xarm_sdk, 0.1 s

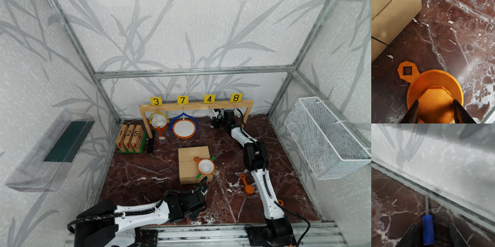R 704 -144 20, 76 44 -48, 50 -87 1, 37. L 131 23 42, 31 -36 -88, -71 -70 4, 42. Camera -54 50 869, 65 1 -76, -2 -100 -3
right.set_servo_cartesian([704.4, -144.1, 20.1, 179.2, -61.0, 30.8])
right.set_gripper_position(343)
left.set_servo_cartesian([131.4, 23.5, 41.8, 177.4, -28.1, -44.2])
left.set_gripper_position(389)

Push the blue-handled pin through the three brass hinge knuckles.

right.set_servo_cartesian([700.9, -140.1, 13.2, 179.7, -59.8, 30.8])
right.set_gripper_position(339)
left.set_servo_cartesian([131.4, 23.4, 41.8, 177.5, -28.1, -44.2])
left.set_gripper_position(0)
